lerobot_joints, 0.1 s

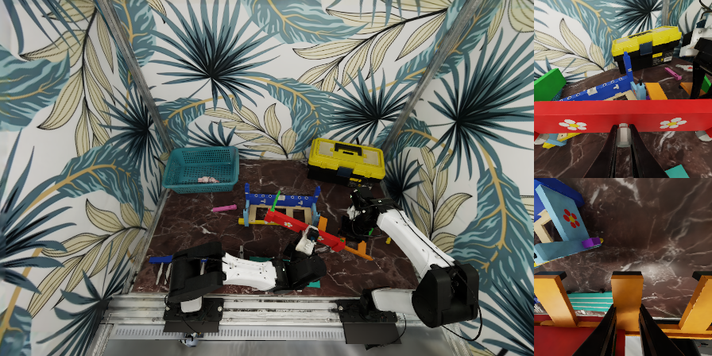R joints 9 76 58 -66 -11 28, 228 -236 126, 7 21 -98, -31 -92 -22, 29. L joints -80 100 54 13 -62 -17, 215 -76 166, 93 -25 -27, -31 -92 -22, 17. Camera -114 68 893, 63 -1 -78, 0 -100 2
{"right_j1.pos": 8.5, "right_j2.pos": 76.1, "right_j3.pos": 58.1, "right_j4.pos": -65.6, "right_j5.pos": -11.0, "right_j6.pos": 27.9, "right_grip.pos": 31, "left_j1.pos": -80.5, "left_j2.pos": 100.1, "left_j3.pos": 54.2, "left_j4.pos": 13.0, "left_j5.pos": -61.6, "left_j6.pos": -16.5, "left_grip.pos": 18}

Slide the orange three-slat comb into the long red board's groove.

{"right_j1.pos": 10.8, "right_j2.pos": 78.2, "right_j3.pos": 60.0, "right_j4.pos": -65.5, "right_j5.pos": -11.3, "right_j6.pos": 29.9, "right_grip.pos": 0, "left_j1.pos": -80.5, "left_j2.pos": 100.1, "left_j3.pos": 54.2, "left_j4.pos": 13.1, "left_j5.pos": -61.6, "left_j6.pos": -16.5, "left_grip.pos": 0}
